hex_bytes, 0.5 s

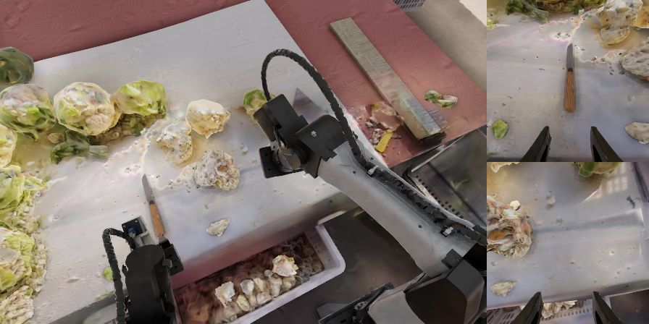R 85 577 291, -9 93 35, 97 0 24, 50. L -195 620 113, -33 63 70, 91 1 41, 42. Camera 746, 1 89 45, 100 -1 0

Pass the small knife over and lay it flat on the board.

80080080080080080076F7FE8018058008008008C8
